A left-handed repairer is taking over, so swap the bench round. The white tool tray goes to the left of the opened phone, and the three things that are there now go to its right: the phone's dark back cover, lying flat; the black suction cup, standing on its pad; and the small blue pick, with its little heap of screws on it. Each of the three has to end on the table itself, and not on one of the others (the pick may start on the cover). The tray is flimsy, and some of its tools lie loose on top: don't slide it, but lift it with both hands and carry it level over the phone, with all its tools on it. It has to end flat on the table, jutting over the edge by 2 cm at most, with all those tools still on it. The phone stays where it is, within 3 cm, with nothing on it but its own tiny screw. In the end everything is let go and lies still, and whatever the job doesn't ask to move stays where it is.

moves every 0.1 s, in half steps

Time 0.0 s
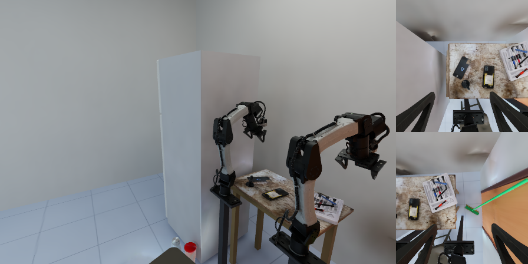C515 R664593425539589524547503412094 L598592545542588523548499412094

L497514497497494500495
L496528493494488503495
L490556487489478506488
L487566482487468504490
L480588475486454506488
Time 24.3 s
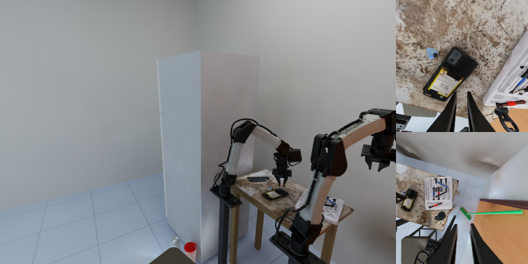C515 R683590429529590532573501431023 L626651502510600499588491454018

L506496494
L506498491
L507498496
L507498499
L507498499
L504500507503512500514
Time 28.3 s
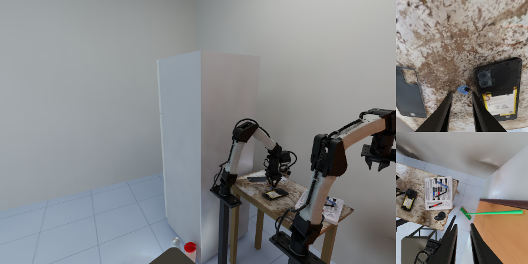C515 R683590429529590532573501431023 L620662521506600503514502401034

L499504499
L499504499
L497504500
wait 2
L496510499499498504500
L493516499497498506500
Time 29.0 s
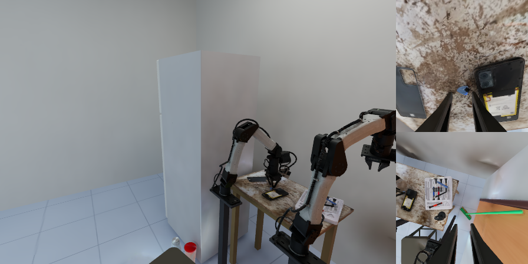C515 R683590429529590532573501431023 L620663521505600503514502401034

L490520499499498507500
L493516499497498506500
L494514497497498506500
L494514497497500506500
L497510497
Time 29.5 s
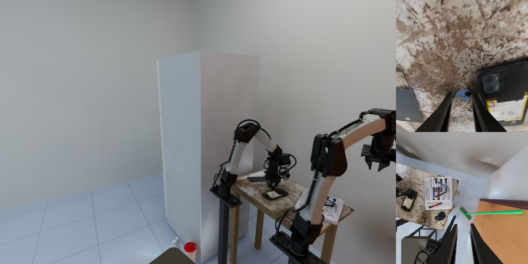C515 R683590429529590532573501431023 L618666521501600502514501401034

L497508497
L497508497
L497508497
L497508497
L497508497
L497508497
L497508497
L497508497
L497508497
L497508497
L497508497
L497508497
L497508497499500504495
L497508497499500504495
L499508499500500503493
L499508499500500503493
L497508500500498503493
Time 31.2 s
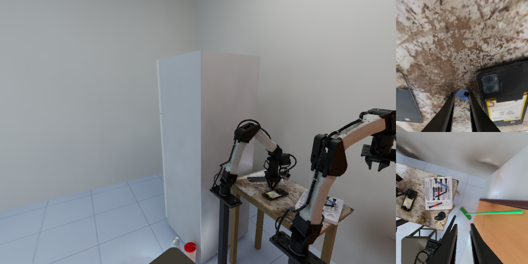C515 R683590429529590532573501431023 L618666521501600501514501401025

L497508500500498503493
L497508500500500503493
L496508499500500503494
L496508499500500503495
L496508499500498503495
L500500500500498500506
L503492500501500499500
L504484501503500494500
L507478501503498491500
L509474503503498491500
L510470501503500489500
L510470501504500490500
L510470501504498490500
L510470501503498489500
L510470501503500489500
L510470501504500490500
L510470501504500490500
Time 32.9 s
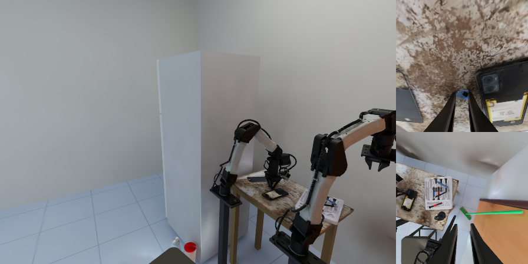C515 R683590429529590532573501431023 L619666521502600501514501401021

L510472501503498489500
L508476500503500491500
L504486499
hold
hold
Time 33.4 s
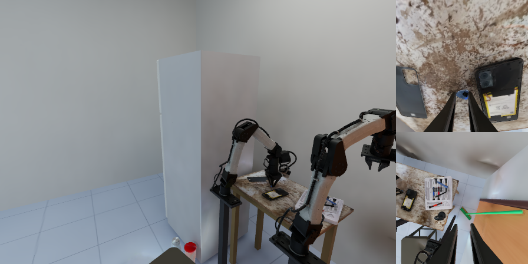C515 R683590429529590532573501431023 L620662522506600503514502401021

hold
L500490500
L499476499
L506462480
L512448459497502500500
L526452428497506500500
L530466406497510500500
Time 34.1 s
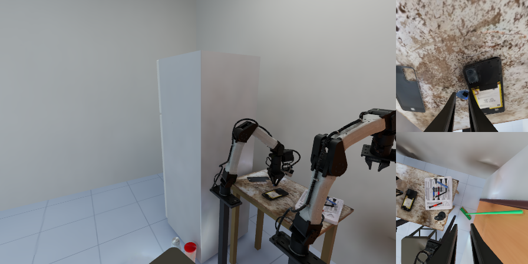C515 R683590429529590532573501431023 L622657515507600503511502401021

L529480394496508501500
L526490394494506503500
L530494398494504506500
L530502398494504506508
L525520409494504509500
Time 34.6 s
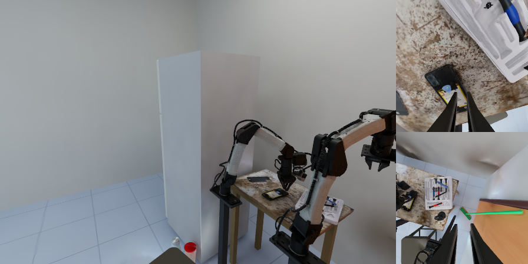C515 R683590429529590532573501431023 L628654494510600501502501400016

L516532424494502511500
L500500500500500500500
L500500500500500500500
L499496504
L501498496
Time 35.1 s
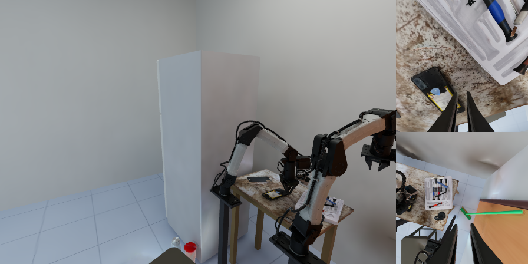C515 R683590429529590532573501431023 L629656489508600501501500400016

hold
hold
L497498509500500500514
L493498521
L485498544499498501500
L478496568499496501495
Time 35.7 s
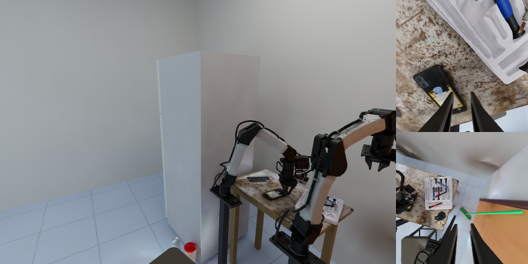C515 R683590429529590532573501431023 L627656493507600501503501400028

L477496575
L478496568499500499504
L482504547499504499506
L489510534
L496516518
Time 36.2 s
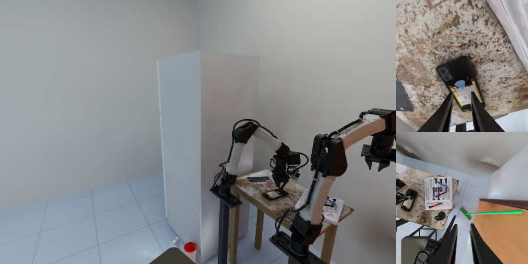C515 R683590429529590532573501431023 L623657505505600502506501400030

L501516510
L506512503
L506506503
L504504501
L501504501
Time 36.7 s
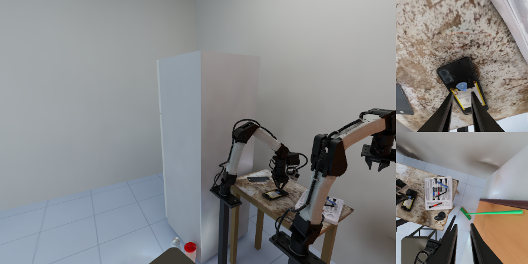C515 R683590429529590532573501431023 L623658505507600502505502400030

L501504501
L501504501
hold
hold
hold
